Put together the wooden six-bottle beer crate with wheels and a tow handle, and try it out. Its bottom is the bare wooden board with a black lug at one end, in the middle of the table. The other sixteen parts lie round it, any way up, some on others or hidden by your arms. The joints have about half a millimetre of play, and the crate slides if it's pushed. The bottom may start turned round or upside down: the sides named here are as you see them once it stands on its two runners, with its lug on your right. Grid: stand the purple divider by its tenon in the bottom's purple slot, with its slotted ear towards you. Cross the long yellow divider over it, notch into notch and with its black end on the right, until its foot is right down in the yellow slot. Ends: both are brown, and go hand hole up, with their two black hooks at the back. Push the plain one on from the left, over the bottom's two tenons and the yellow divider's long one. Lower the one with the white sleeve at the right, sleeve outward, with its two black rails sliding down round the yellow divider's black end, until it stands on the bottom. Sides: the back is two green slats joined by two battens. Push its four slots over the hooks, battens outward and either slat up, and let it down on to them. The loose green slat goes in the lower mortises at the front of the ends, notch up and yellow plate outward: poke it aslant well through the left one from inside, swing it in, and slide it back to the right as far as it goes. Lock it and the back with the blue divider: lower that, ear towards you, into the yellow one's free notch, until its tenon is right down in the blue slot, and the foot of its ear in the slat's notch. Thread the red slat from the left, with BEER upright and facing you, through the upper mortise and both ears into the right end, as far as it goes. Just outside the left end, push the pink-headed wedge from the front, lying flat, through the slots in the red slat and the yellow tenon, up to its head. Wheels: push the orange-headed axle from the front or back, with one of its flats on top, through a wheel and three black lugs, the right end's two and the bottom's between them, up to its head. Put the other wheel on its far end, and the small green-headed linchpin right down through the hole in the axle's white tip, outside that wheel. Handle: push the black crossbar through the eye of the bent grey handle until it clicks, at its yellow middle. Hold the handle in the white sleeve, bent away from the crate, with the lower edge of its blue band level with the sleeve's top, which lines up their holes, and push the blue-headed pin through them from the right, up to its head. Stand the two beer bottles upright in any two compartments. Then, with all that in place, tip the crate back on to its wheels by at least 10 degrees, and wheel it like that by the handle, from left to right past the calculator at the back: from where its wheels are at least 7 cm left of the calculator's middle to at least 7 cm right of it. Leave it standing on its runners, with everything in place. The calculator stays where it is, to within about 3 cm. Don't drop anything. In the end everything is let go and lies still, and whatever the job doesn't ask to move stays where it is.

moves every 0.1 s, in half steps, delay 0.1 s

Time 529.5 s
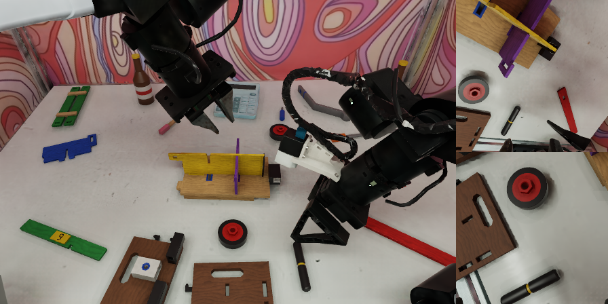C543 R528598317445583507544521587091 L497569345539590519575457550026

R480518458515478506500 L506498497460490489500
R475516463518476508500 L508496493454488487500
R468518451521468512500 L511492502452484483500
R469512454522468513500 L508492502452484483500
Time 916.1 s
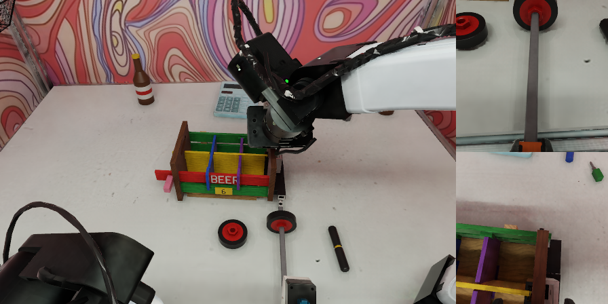C543 R519591361499576565600501500039 L519615292507549587600499492014

R507508555516512500500
R506506550516510500500
R503502539514506499500
R506506534511504497500
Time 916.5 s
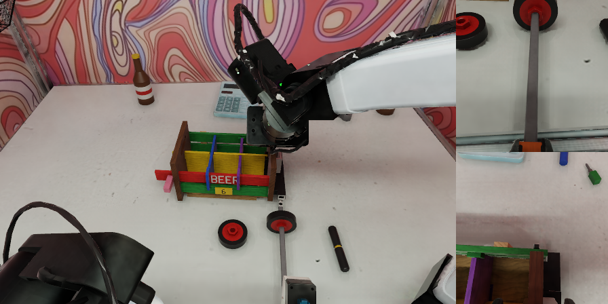C543 R520594367502575567600503495039 L519615292507549587600499492014

R506510529509504496500
R508514530507504495500
R505518526506502494500
R505518526506502494500
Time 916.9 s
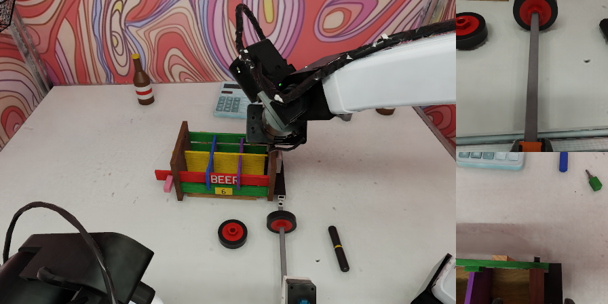C543 R520595369502574568600503494039 L519615292507549587600499492014

R504514525507502495500
R504510521507502495500
R504508516506502497500
R506506513505502496500
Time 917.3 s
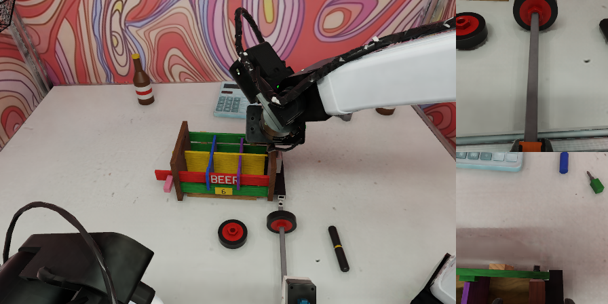C543 R520596371502573568600503493039 L519615292507549587600499492014

R506508513505502496500
R506508510506502494500
R506506510506502494500
R506506510505502496500
